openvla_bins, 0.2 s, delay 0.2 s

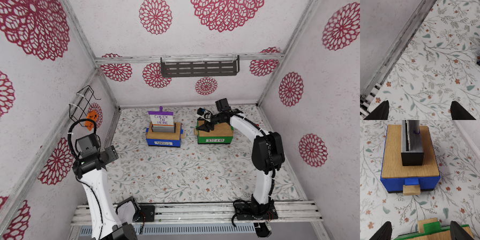R 113 24 905, -77 24 59, 17 -81 56, 66. L -358 176 718, -28 14 95, 86 -41 31, 72. Camera 888, -3 -63 -77

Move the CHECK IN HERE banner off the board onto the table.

111 130 129 124 117 131 204 128 128 128 128 128 128 198
